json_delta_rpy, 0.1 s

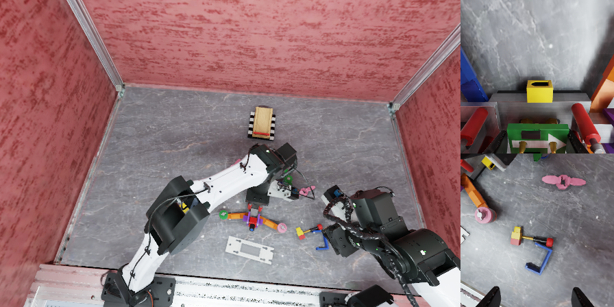R 184 -211 162, 34 18 -92, 54 -84 4, 58. L 291 -19 51, -1 -3 -100, -99 12 0, 49. Camera 25 54 827, 47 3 -88, 8 -100 1

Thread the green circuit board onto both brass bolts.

{"right": {"position": {"x": -9.5, "y": 26.3, "z": -7.1}, "rotation": {"roll": 0.3, "pitch": -0.3, "yaw": 8.3}, "grip": 0.65}, "left": {"position": {"x": 0.1, "y": -0.2, "z": 8.5}, "rotation": {"roll": -0.1, "pitch": -0.1, "yaw": 0.0}, "grip": 0.50}}
